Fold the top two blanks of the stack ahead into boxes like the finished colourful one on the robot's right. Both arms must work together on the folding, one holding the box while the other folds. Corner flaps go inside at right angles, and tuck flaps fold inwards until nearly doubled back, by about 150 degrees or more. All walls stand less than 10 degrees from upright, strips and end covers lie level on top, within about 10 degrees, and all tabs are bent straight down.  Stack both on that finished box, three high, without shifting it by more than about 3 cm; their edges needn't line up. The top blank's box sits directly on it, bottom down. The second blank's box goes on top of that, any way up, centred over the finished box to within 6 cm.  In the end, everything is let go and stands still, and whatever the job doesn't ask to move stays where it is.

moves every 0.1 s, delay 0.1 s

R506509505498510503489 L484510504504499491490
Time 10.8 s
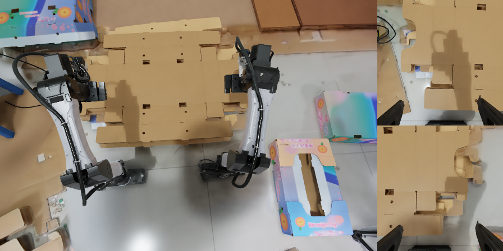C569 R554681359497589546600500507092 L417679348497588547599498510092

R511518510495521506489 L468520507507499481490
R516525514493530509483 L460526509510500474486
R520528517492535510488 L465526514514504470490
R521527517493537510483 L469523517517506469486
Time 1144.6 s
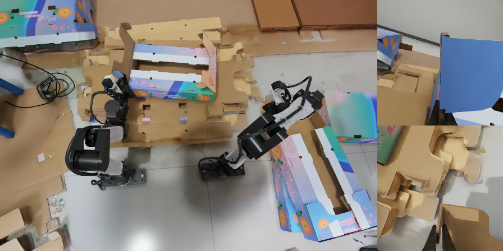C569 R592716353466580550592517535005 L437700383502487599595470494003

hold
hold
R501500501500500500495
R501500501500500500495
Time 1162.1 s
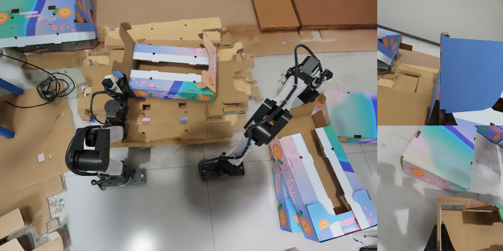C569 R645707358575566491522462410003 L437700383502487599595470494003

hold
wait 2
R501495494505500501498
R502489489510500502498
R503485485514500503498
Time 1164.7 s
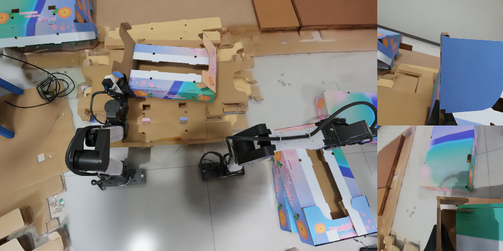C569 R653694322563559550516553417003 L437700383502487599595470494003

R501507491520494505498
R501510492520494506498
R501513492520493506498
R501515497517493506498
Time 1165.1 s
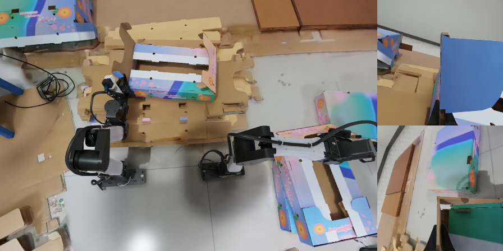C569 R654693314563550559514568428003 L437700383502487599595470494003

R501516500514493506498
R500514502512493505498
R501513501512494505498
R501514500511494504498
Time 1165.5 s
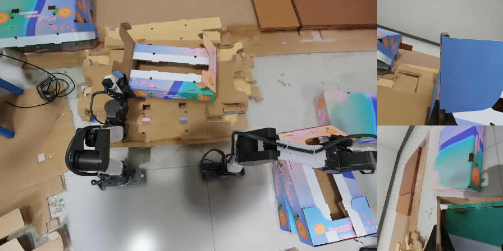C569 R655695311561544566512577437003 L437700383502487599595470494003

R502515500511494504498
R501513503508494504498
R501513503508494503498
R501512502508494503498
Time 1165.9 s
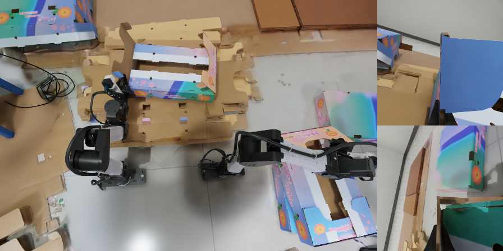C569 R656696309560540569511582443003 L437700383502487599595470494003

R501512502508494503498
R501513502508494503498
R501514501508494503498
R501513502507494502498
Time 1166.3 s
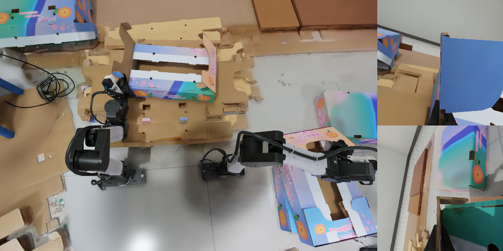C569 R656697307559537572510585448003 L437700383502487599595470494003

R500512504506495502498
R500510506504495501498
R500509507503495501498
R500508506503495501498
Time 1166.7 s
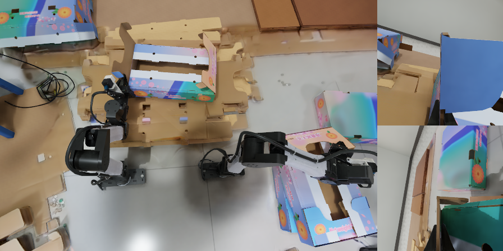C569 R656698307559535573509586451003 L437700383502487599595470494003

R500508506503495501498
R499507506503495501498
R499504505502496500498
R499501504501497499498
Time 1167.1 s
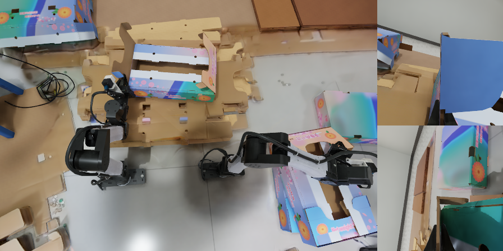C569 R656700307557535575509588453003 L437700383502487599595470494003

R499499503
hold
hold
hold
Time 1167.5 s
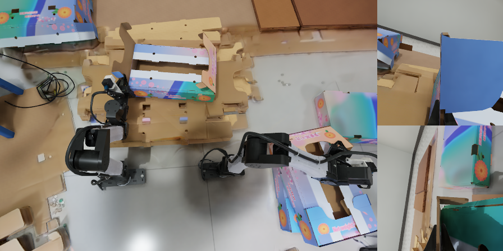C569 R656700308555533576510588454003 L437700383502487599595470494003

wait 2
R500502500
R500503500
R500504499
R501504499
R501505499
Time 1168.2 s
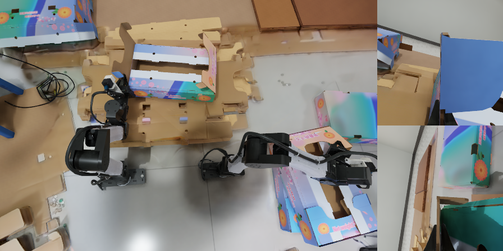C569 R656701308555533576510588454003 L437700383502487599595470494003

R501505500
R501504498
R502504495500500500498
R502504494501500501498
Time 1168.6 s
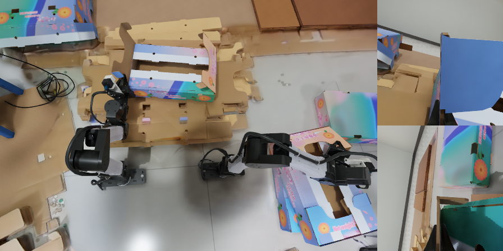C569 R656701308555533577511588455003 L437700383502487599595470494003

R502504494
R503503493501501500498
R504503492
R504503492
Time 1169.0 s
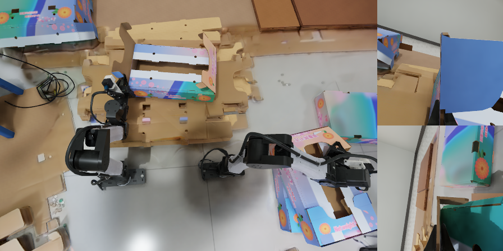C569 R656702307554531578511590457003 L437700383502487599595470494003

R503502494
R503502495
R503502495
R503502495
R503502495
R503502495
R503502496
R503502496
R503502496
R503502496
R503502497
R502501498
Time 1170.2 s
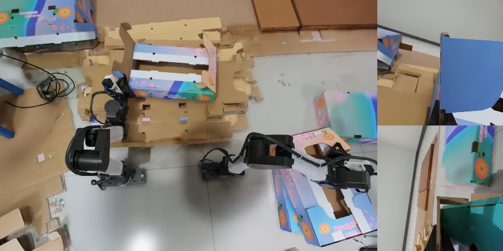C569 R656702306554530579511590458003 L437700383502487599595470494003

R502501498
R502501498
R502501498
R502501498
R502501498
R502501498
R502501498
R502500499
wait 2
R501500497
R502500496
R502500494
R502500494
R502500494
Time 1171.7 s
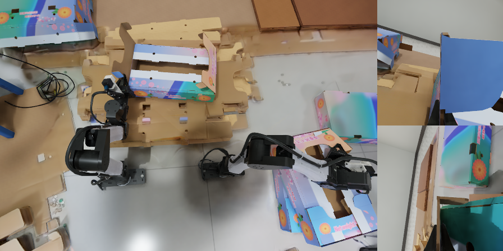C569 R656702305554531578510590457003 L437700383502487599595470494003

R501500494
R501500496
R501501498
hold
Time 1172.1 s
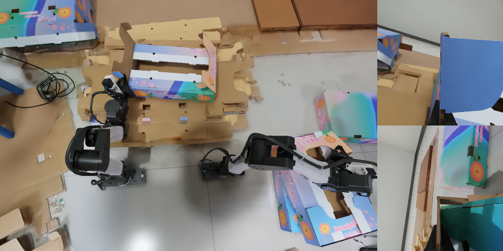C569 R657702304555531578510590457003 L437700383502487599595470494003

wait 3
R500500501499500500498
R499499503498500500498
R499498505
R499498506497500499498
R498497507497500500498
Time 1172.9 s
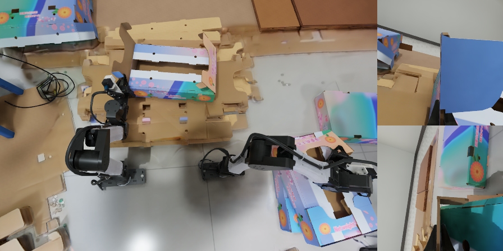C569 R657702303554531578511589457003 L437700383502487599595470494003

R498496508496500499498
R498495508496500499498
R497494508496501499498
R497494508497501499498
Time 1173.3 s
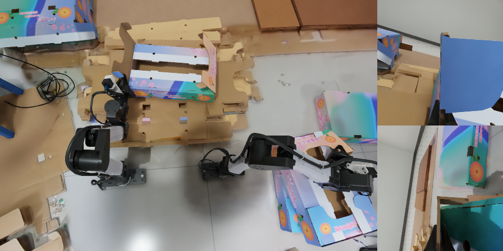C569 R657702304554533577510589455003 L437700383502487599595470494003

R497495507
R497495506498500499514
R497495506498500499505
R496493508
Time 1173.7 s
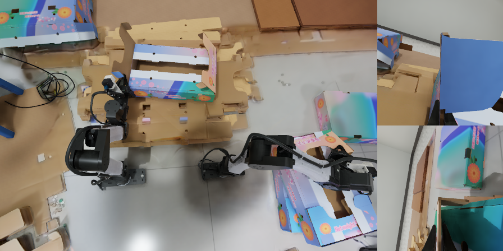C569 R658703303557536574511586450008 L437700383502487599595470494003

R492488513505497501500
R492489510505498502500
R493491509505498502500
R494494507504498502500
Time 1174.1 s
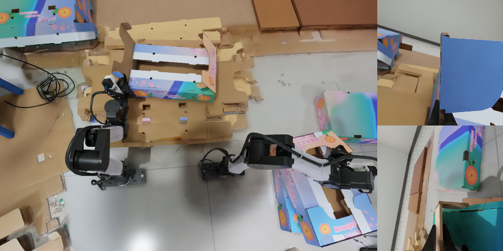C569 R658702304557536574511585449006 L437700383502487599595470494003

R495496505503498502500
R495497505503498501500
R495497504503498501500
R496498504
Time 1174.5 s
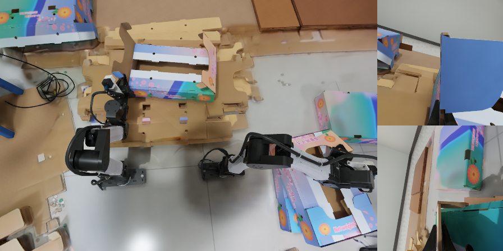C569 R658701305557536574510586450005 L437700383502487599595470494003

R497499502
R498499501501499500508
R498500501500500500508
hold
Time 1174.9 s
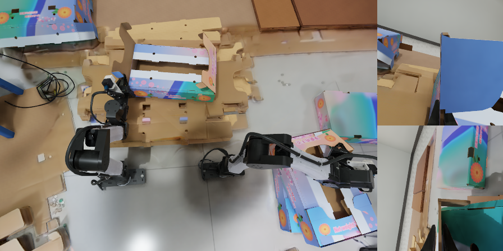C569 R657700305555535576511587452009 L437700383502487599595470494003

hold
R501502498
R502502498
R502502499500500500507
R501501499500500500507
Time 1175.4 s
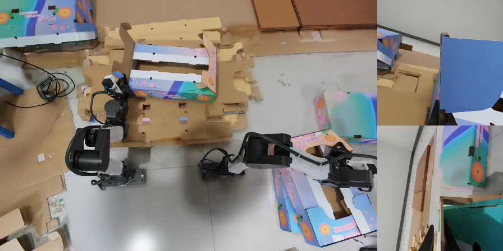C569 R656700306555535576511587452013 L437700383502487599595470494003

R501501499
R501502499
R501501499
R501501499
R496498492
R491494485
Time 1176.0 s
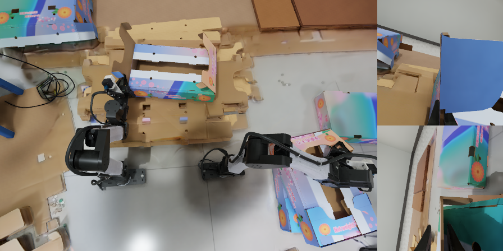C569 R656700306555535576510587452018 L437700383502487599595470494003

R487489481
R487480478498500495500
R489468481498499492500
R492460484497498490500
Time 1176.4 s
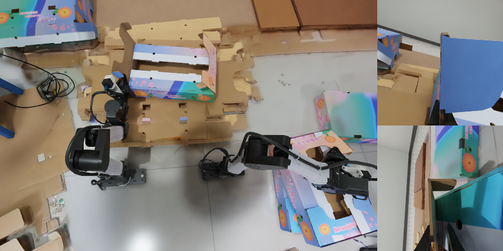C569 R651702300553538576502589454018 L437700383502487599595470494003

R494458485497498490496
R494460485497498490500
R493464492491497490495
R492466500484496490500
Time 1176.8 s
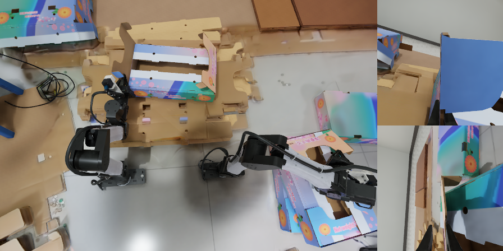C569 R648694296553538576503588453014 L437700383502487599595470494003

R493470505478496489500
R494473505475497489500
R493480507474497491500
R493486507473498492500
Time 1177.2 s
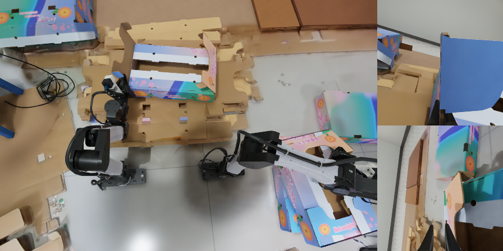C569 R644687298552548571509579440012 L437700383502487599595470494003

R493491507473499493500
R493494507473499494500
R493495506474500495495
R493496505474500495495
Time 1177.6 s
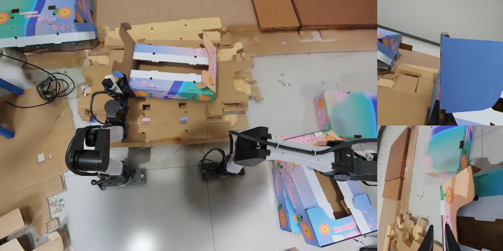C569 R641687303551562560514562423010 L437700383502487599595470494003

R493495505474500495500
R493494504474500494500
R493495504474501494500
R493497504474501494500
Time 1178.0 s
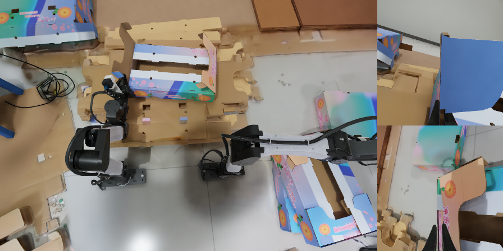C569 R637688308550574546519542411005 L437700383502487599595470494003

R493502504474502495495
R494507502476502496495
R495509497481503497500
R497511494485504498500
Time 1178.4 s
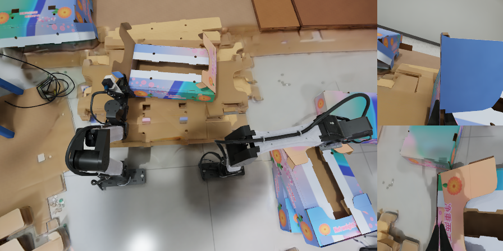C569 R634689313552580530524520405000 L437700383502487599595470494003

R499510495488504498500
R500508497490503497500
R500506498492503497500
R499505498493503498500
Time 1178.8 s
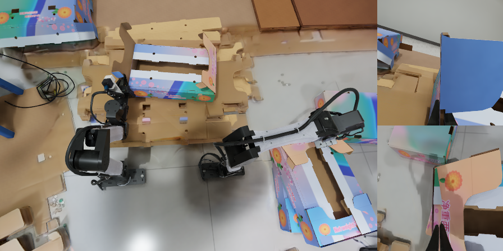C569 R633694314552583521524510403000 L437700383502487599595470494003

R499504499494503498500
R500504499494503498500
R500503498495503497500
R501500497496503497500
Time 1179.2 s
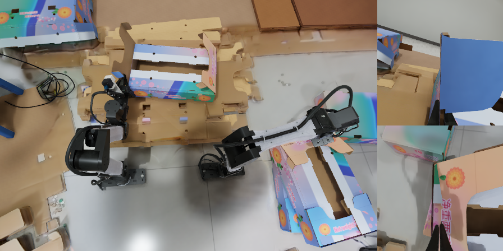C569 R633696315552584517524504403000 L437700383502487599595470494003

R501498496498503498500
R501496496499502498500
R501496497499502498500
R501496497499502498500
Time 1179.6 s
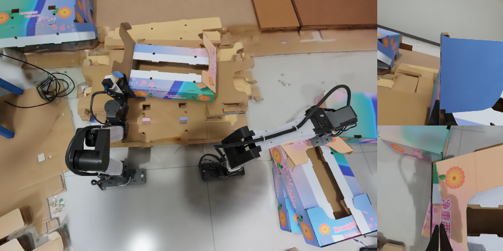C569 R632697314552584515524502403000 L437700383502487599595470494003

R501497497
R501498499
hold
hold
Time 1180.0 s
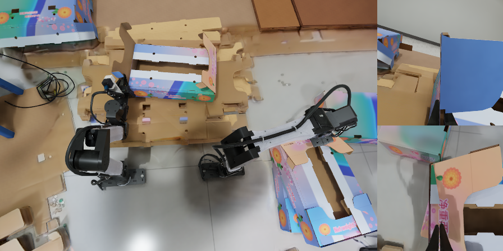C569 R633696314554583513522501403000 L437700383502487599595470494003

hold
hold
R501506497
R501513493
R501518490
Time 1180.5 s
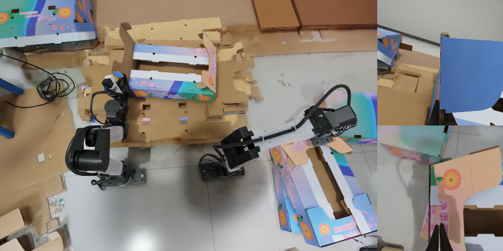C569 R633697314555583513522501402000 L437700383502487599595470494003

R500519489
R501515490
R500511493
R500509495
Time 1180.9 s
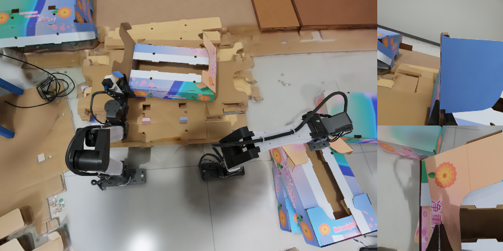C569 R634703311554583512520500402000 L437700383502487599595470494003

R500508496501499500500
R499509496
R500509496
R500509496500500501500
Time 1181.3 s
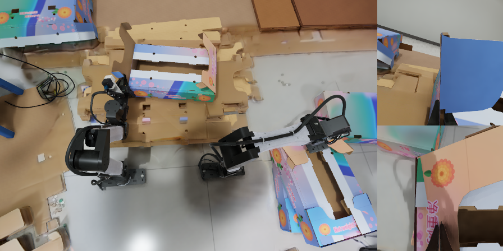C569 R634705310555583512520500402000 L437700383502487599595470494003

R500509496
R500509495
R500509493
R500507491
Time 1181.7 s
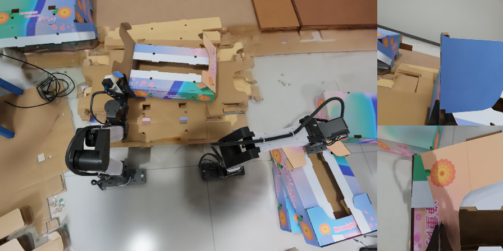C569 R634707309555583511520500402000 L437700383502487599595470494003

R500506490
R500504493
R500502496
R499500500
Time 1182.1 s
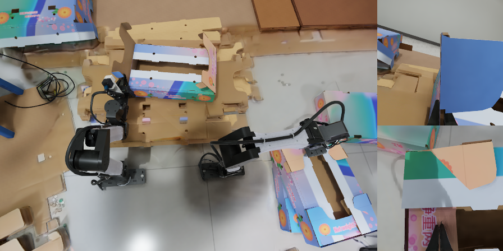C569 R634709307555583511519500402000 L437700383502487599595470494003

R499498502
R499497503
R499495504
R499494505
R499492506
R500480504
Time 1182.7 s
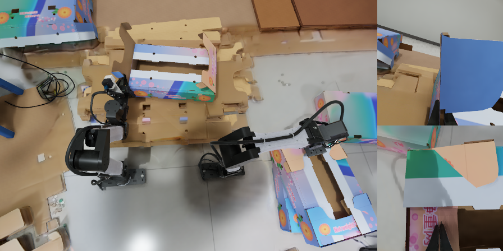C569 R634709308554583511520500402000 L437700383502487599595470494003

R503469502
R513468494501503498500
R520477486501506498500
R523492478501508501500
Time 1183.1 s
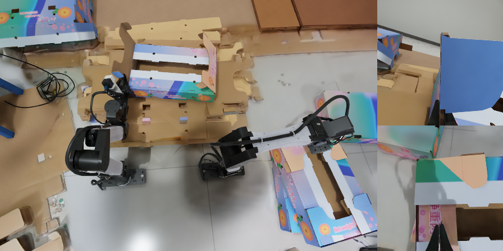C569 R635701308556582512519501402000 L437700383502487599595470494003

R524498473500510503500
R525498472500509502500
R526496473500509501500
R525496472500509501500
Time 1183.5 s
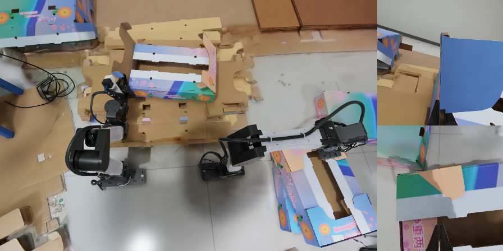C569 R642700300556583506510501400000 L437700383502487599595470494003

R525496472500509501500
R517498480501506501500
R516498482501506501500
R516497483500506501500
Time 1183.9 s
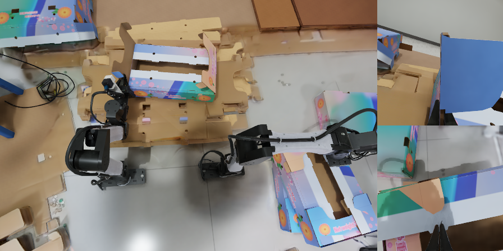C569 R648699293556583501502501400000 L437700383502487599595470494003

R517498482500506501500
R512500485500505502500
R509503486500504502500
R507504487500503501500
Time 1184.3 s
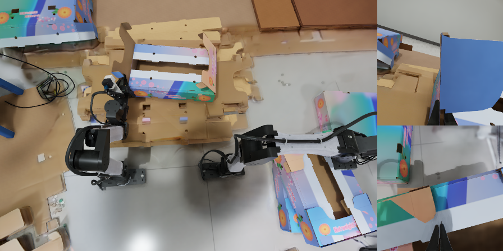C569 R652698289556583499497501400000 L437700383502487599595470494003

R507506487
R507507487
R507509488501501502500
R506512488501501503500
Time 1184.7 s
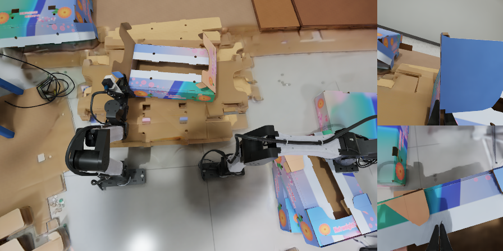C569 R653698286557582497494501400000 L437700383502487599595470494003

R506512491
R505510494
R505508496
R504508496
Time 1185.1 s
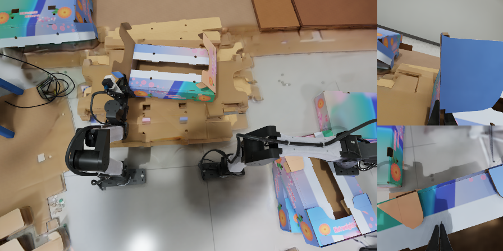C569 R653699284557582496492501400000 L437700383502487599595470494003

R504508497
R504508497
R504506498
R503502499
R502498500
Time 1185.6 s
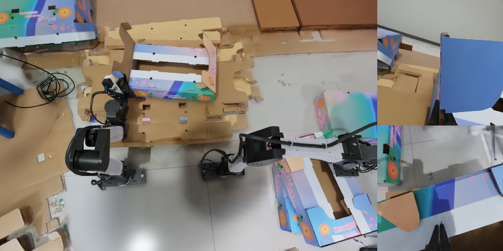C569 R654701283554584497493501400000 L437700383502487599595470494003

R501497500
R501496500
R501496500
R501496500
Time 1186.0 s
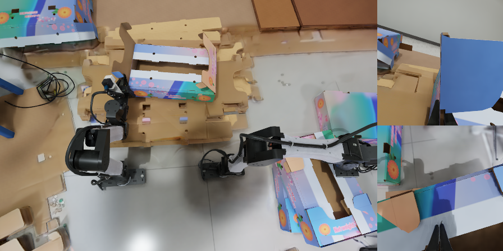C569 R654701283554584497493501400000 L437700383502487599595470494003

R501498500
hold
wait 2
R500504497500501500500
R501509493500502500500
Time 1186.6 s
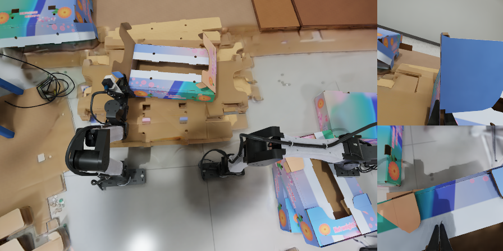C569 R654701283555583497493501400000 L437700383502487599595470494003

R501514491500503500500
R498520491500503502500
R495521494500502504500
R494518497500502504500
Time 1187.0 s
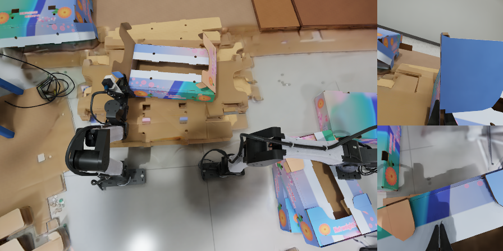C569 R656701281558581496491501400000 L437700383502487599595470494003

R495516498500501504500
R494517499500501504500
R494517499500501504500
R494518499500501504500
